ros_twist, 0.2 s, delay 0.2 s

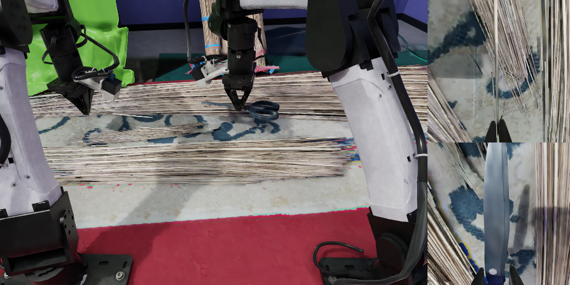R 386 -38 75, -3 -1 -100, 98 -21 -2, 20. L 372 345 69, -6 -1 -100, -98 20 5, 2. Camera -164 6 432, 75 3 -66, 2 -100 -2

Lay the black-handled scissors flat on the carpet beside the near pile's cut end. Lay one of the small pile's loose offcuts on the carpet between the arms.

right_twist: {linear: {x: -0.055, y: -0.120, z: 0.008}, angular: {x: -0.01, y: 0.00, z: -0.48}}
right_gripper: {position: 0.000}
left_twist: {linear: {x: -0.096, y: -0.084, z: 0.008}, angular: {x: -0.01, y: -0.02, z: -0.03}}
left_gripper: {position: 0.000}
